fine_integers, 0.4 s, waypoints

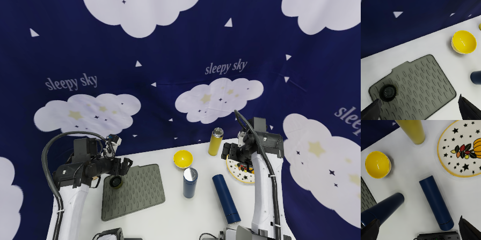R 271 -262 293, 35 8 -93, -25 -95 -17, 92. L 269 220 276, 60 -24 -76, -25 -96 10, 92. Camera -59 -38 865, 70 0 -72, 0 -100 0
27136,-26235,29281,-29415,4174,-5175,9180,26882,21995,27638,27736,-2971,9849,9180

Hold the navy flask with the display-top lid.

27411,-23550,27124,-26196,9505,-1852,9180,25792,12697,22633,22310,-7366,11517,9180
